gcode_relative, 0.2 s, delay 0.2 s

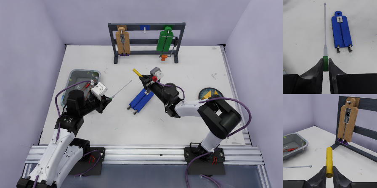R 353 12 188, 75 66 8, 66 -75 3, 13. L 234 175 173, 68 -63 -38, -67 -74 3, 10. Camera -148 8 966, 46 1 -89, 0 -100 -1

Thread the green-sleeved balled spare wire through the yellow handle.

T1 G91 G1 X0.0 Y0.0 Z0.0 A0.0 B0.0 C0.0 S0.0
T2 G91 G1 X0.0 Y-0.4 Z0.1 A-0.2 B0.0 C0.1 S0.0
